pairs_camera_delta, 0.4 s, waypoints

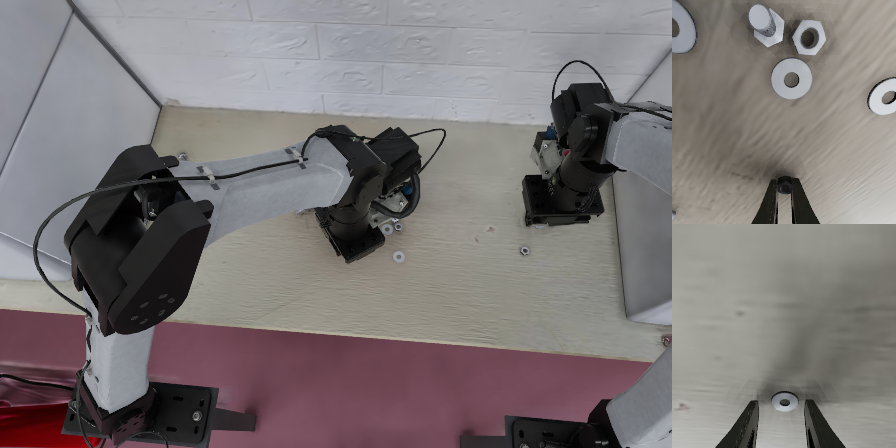R 329 -7 745, 3 42 91, 100 -2 -2, 35. L 19 34 739, 2 42 91, 49 79 -37, 11. Camera 703, -4 -41 -91

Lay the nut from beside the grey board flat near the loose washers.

R: position x=+1 y=+3 z=+1 rotation rx=-0.4 ry=+0.5 rz=-0.5 grip=-1 | L: position x=+1 y=+0 z=-2 rotation rx=-0.1 ry=+0.3 rz=+0.1 grip=-2
